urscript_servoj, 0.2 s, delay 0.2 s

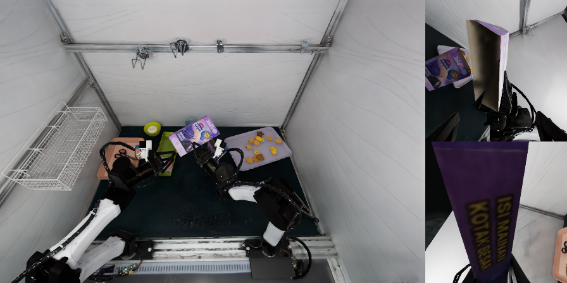R joints 43 98 44 76 1 79, 346 19 319, 68 63 38, 39 12 -91, 26. L joints -19 56 37 16 36 -65, 285 110 322, 59 -81 -3, -30 -25 92, 87. Camera -125 -41 927, 63 -2 -78, -2 -100 1
servoj([0.7541, 1.7083, 0.7678, 1.3292, 0.0126, 1.3789]) # right
rq_move(183) # right
servoj([-0.3292, 0.9716, 0.6530, 0.2807, 0.6282, -1.1407]) # left
rq_move(18) # left

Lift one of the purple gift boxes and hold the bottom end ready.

servoj([0.7570, 1.7172, 0.7749, 1.3301, 0.0174, 1.3667]) # right
rq_move(198) # right
rq_move(17) # left
